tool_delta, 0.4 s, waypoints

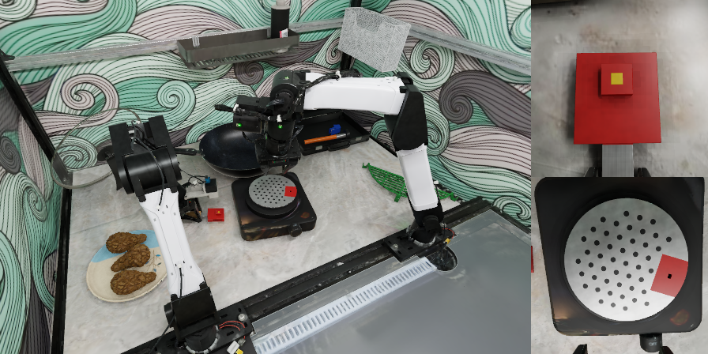R 21 478 599, -6 96 26, 99 1 17, 40. L -204 649 601, 46 88 6, 13 0 -99, 22. Camera 665, 0 64 77, 100 1 0

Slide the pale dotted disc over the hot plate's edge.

R579502565502488497499 L500500500500500500478
